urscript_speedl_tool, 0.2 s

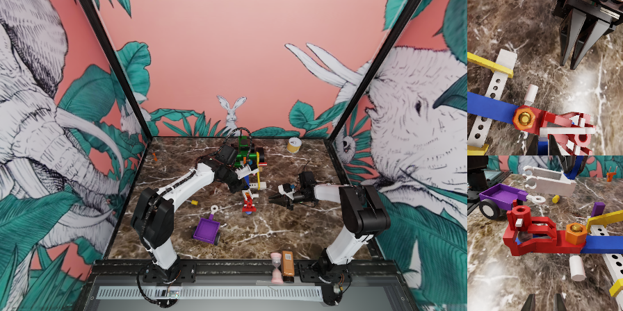R 184 792 390, -97 26 -2, -3 -2 100, 14. L 66 719 412, 65 76 4, 29 -20 -93, 6. Camera 880, 1 77 63, 100 -2 0

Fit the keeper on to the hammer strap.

speedl(in_tool([0.000, 0.000, 0.000, 0.00, 0.00, 0.00]), a=5) # right
rq_move(216) # right
speedl(in_tool([0.003, -0.006, 0.025, -0.06, 0.09, 0.70]), a=5) # left
rq_move(255) # left
